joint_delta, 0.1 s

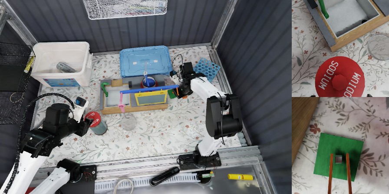R joints 5 98 64 -38 -5 -19, 366 -261 58, 28 11 -95, 41 -91 1, 31. L joints -24 46 51 -56 3 5, 204 203 205, 56 -32 -77, -50 -86 -1, 49. Camera -91 -49 923, 46 -3 -89, -10 -99 -2

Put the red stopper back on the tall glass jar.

R501504494505500502500 L503499501497501502501
